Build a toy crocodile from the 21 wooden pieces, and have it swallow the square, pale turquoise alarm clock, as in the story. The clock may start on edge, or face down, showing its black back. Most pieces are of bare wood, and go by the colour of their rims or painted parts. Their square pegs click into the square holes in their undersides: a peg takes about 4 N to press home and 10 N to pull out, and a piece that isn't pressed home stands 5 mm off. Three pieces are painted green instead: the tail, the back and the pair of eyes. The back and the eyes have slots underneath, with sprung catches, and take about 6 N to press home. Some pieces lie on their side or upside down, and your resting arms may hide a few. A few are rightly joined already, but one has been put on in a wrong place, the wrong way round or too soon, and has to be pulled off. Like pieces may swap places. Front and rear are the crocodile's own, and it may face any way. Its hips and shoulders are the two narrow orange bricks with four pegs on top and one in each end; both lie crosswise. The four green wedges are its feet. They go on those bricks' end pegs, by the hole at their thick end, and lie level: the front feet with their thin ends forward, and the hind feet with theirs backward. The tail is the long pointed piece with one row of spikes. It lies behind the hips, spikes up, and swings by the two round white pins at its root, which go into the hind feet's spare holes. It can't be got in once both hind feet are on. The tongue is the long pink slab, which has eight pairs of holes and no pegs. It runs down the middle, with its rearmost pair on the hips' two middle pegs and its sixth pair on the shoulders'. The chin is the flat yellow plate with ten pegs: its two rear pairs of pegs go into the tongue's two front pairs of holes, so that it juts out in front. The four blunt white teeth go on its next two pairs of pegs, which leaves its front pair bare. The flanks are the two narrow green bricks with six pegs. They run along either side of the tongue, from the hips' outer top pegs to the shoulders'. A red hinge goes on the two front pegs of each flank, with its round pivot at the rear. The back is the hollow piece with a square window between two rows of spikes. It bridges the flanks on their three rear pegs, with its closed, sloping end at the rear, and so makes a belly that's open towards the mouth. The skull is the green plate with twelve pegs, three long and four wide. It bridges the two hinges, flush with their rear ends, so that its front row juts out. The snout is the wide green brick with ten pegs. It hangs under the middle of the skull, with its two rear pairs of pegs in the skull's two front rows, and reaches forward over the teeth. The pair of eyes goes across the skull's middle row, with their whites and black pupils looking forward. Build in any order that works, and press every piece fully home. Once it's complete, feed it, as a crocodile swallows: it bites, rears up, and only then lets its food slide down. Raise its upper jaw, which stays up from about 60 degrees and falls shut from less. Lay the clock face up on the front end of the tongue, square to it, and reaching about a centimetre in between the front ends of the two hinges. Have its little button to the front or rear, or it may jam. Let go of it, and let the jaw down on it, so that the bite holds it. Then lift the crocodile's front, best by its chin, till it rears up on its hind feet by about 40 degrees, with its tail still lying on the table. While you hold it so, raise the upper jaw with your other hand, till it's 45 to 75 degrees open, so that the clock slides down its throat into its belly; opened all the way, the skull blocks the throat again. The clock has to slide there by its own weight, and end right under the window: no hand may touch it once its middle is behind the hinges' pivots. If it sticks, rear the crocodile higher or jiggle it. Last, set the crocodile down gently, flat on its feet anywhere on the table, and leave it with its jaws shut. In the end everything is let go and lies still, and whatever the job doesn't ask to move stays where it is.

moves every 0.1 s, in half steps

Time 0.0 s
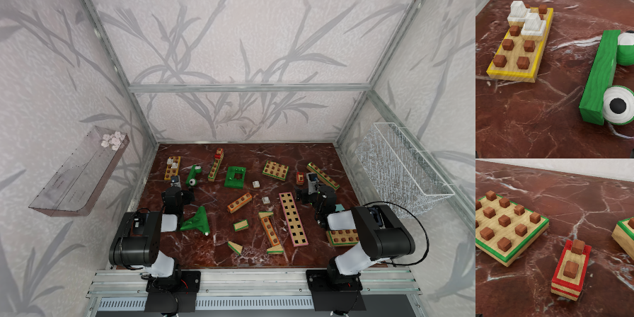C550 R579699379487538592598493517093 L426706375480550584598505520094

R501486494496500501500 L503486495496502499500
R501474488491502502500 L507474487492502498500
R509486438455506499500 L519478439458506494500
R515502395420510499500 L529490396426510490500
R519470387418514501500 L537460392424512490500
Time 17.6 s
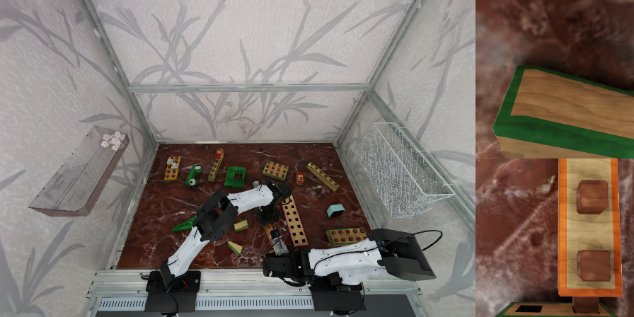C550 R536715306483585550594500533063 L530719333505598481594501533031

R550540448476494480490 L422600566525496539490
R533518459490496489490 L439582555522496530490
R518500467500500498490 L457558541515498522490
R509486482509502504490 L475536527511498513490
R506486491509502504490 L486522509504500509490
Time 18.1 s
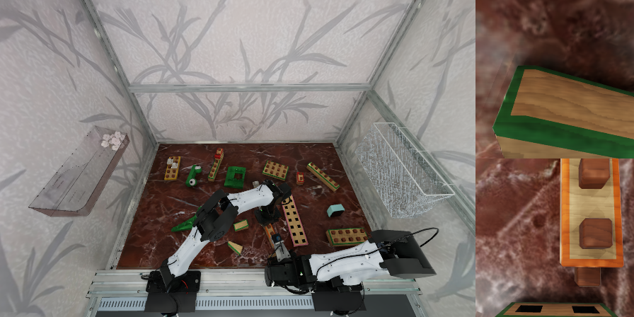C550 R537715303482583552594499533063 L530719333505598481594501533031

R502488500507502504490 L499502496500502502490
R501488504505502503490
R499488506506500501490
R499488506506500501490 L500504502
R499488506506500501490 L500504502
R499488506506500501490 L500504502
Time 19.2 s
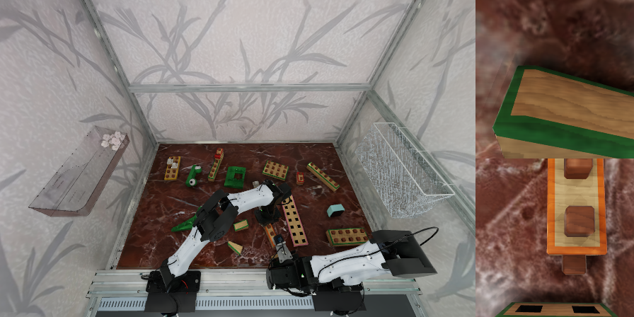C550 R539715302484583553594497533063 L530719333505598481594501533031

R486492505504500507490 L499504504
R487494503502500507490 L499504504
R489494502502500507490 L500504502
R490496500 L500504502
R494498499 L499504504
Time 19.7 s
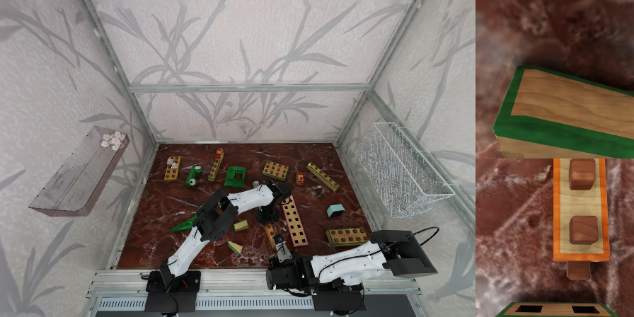C550 R538714303482582555594499533063 L530719333505598481594501533031

L499504504
L500504502
L499504504
L499504504
L502498500
L502494499498500500490
L502494499498500500522
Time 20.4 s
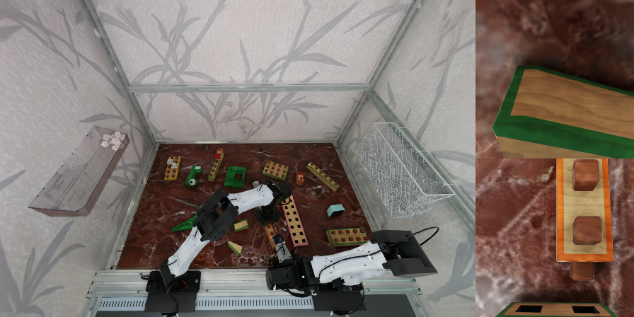C550 R538714303482581555595499533063 L530719333505598481594502533031

L502494499499500498522
L502494499500500498520
L508492502
L507492504
L510492502
L510492502
L510492502
R503492497 L507480504
R504484493 L507470504
R524460502499508494490 L500442502500500498500
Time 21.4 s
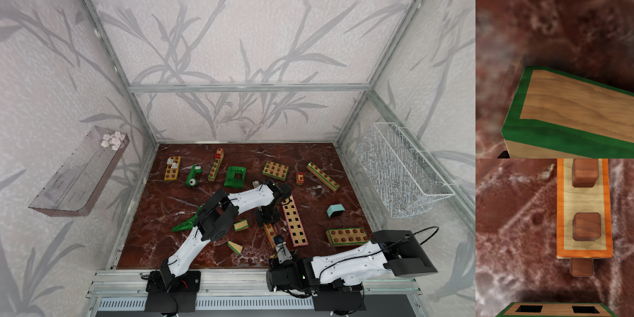C550 R538713302482582555594499533063 L530719333503598480594504533051

R544436513500518490490 L492416500498502501500
R564416542501534488490 L477394503499504498500
R584412570501548486490 L461382507501506494500
R588424597500560490490 L431388504504506493500
R579434608501564496490 L413378512507504487500
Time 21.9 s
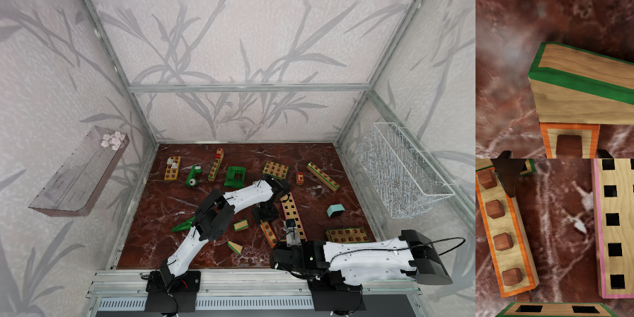C550 R548699314498582557600500504063 L524710332499597476595509531051

R575456617502568500490 L417388513508500485500
R571472622503568503490 L435404513510498486500
R577486626503570503490 L465432508509500488500
R574492629503572503490 L485448504506502491500
R567502631507572506490 L495454505509502490500
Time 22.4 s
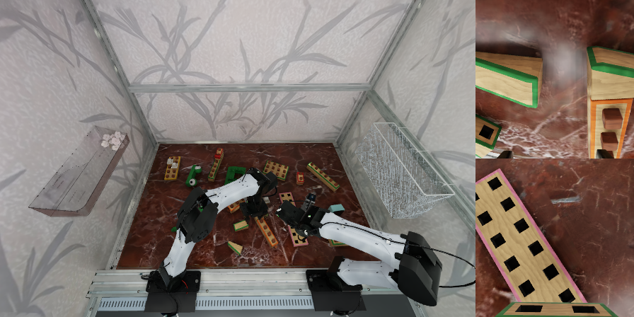C550 R565695335526582551589500455063 L514702333501597477594507534051

R562512634511570507490 L496452507509502490500
R562540626511566507490 L498452508509502490500
R563560622511566507490 L500452508509502488500
R552568599507554504490 L500454508509502490500
R540564582507542504490 L500462508506500491500
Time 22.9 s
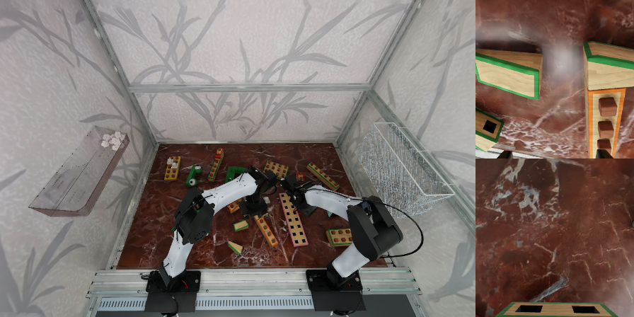C550 R581707358548582532557499418063 L513698333504598479594503533051

R522548553506524501490 L501478506503500495500
R510538533506512501490 L501492504
R504528517504504501490
R504526509500502498490
R508520500
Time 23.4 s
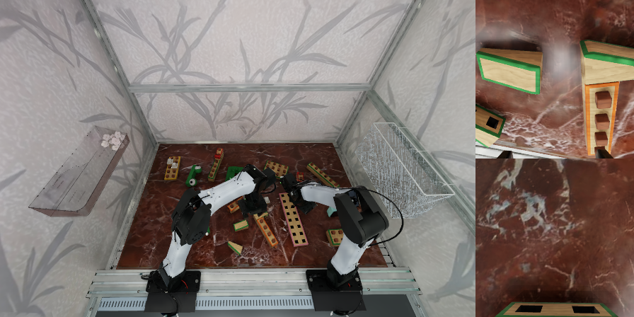C550 R582714363549581531552501415063 L513696334505598480594502533051

R512518493495502497490
R512510493495502497490
R512506495
R510506494
R510506494
R509506496
R509506496
R509506496
R509506496
R507506496
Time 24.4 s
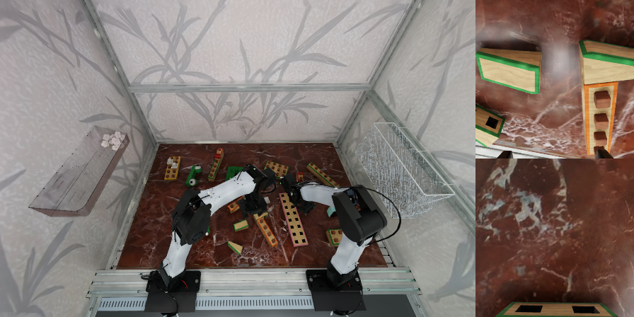C550 R583715362550581530552500414063 L513696334505598480594502533052

R505502497
R503502497
hold
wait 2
R500500500500500500522 L490502514505508495500
R500498502500500500522 L478504530510516492500
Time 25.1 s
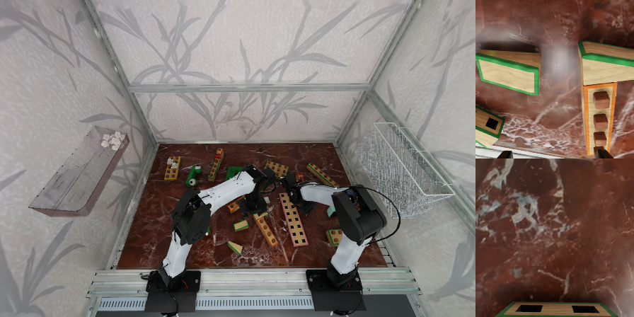C550 R583715362550581529551499414073 L513696335506598481595500532052

R498498501500500500520 L440506553515522489505
L407508568517526490505
R497498503 L380508580519526490506
R497498505 L371510584520526493500
R497498505 L369512581522526495506
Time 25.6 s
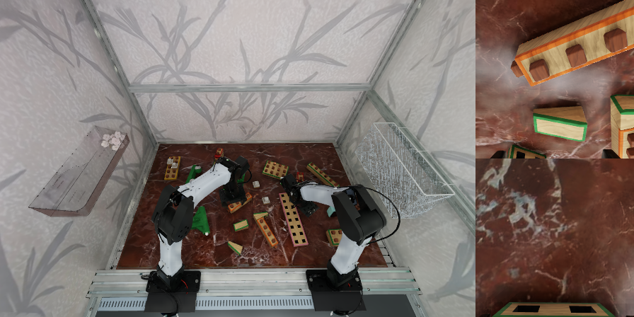C550 R584715362551581529551498414084 L492697349511599488597492525060

R497496505 L370514579521528497500
R493486502 L372514580521528499506
R491476502 L370514579520526501500
R489458493 L370516578519526505506
R489442487500502500500 L371518576519526507500
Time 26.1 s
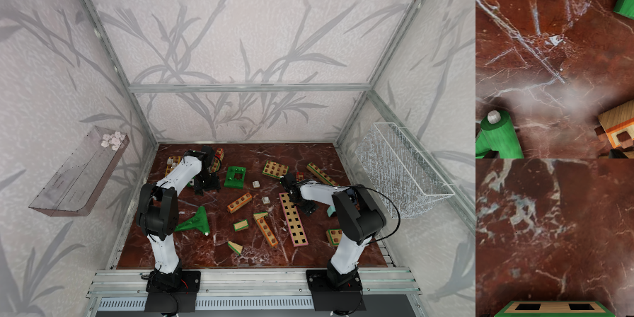C550 R584713362552581527550497414084 L463698366513599498598488517068

R484436490501500502500 L371520576517526508506
R482438498505498503500 L371522582517524508500
R488458497505500503500 L372526586514522512506
R493474494 L373526584512522511500
R495482497 L373526582511522513506
